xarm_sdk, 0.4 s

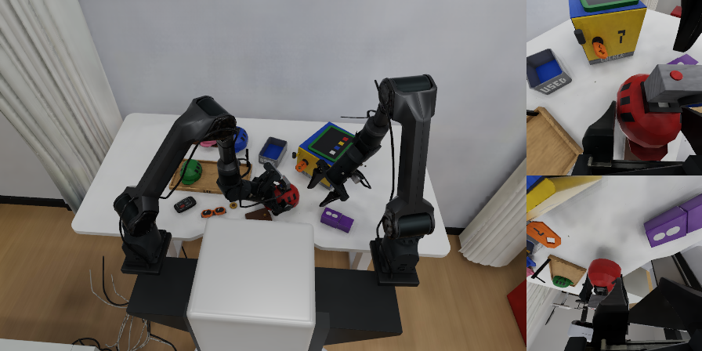R 228 -142 117, -14 51 -85, -87 -47 -14, 64. L 251 -32 68, 39 -64 -66, -84 -54 2, 87. Camera -478 -11 983, 67 3 -74, 5 -100 0
right.set_servo_cartesian([227.6, -141.5, 117.3, -170.3, 30.8, -56.4])
right.set_gripper_position(541)
left.set_servo_cartesian([251.3, -31.9, 68.1, 178.3, -48.4, -56.2])
left.set_gripper_position(741)

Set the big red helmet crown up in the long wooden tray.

right.set_servo_cartesian([232.4, -146.4, 117.1, -167.6, 25.3, -44.9])
right.set_gripper_position(543)
left.set_servo_cartesian([278.7, 7.5, 104.5, 176.6, -51.9, -45.6])
left.set_gripper_position(392)
